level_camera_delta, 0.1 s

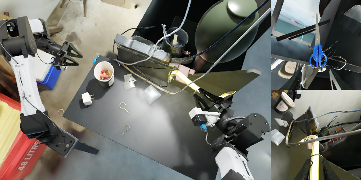R 213 629 225, -55 9 83, 41 -84 36, 27. L -269 833 469, 89 38 -26, 13 35 93, 55. Camera 807, 0 93 35, 100 0 0

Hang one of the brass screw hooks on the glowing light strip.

R506515512498501501495 L500500500500500500501
